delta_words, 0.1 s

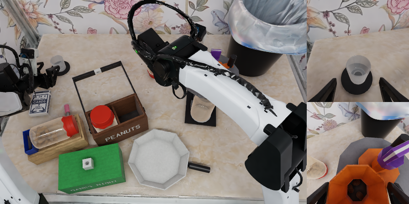R 103 498 413, 45 63 63, 82 -3 -57, 93. L -419 646 544, 28 31 91, 96 0 -29, 70. Camera 710, -2 86 51, 100 2 0

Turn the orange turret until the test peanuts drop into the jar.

R left 2 up 5 near 2 ccw 1 tipleft 2 close 5 L right 0 tipaway 0 open 1
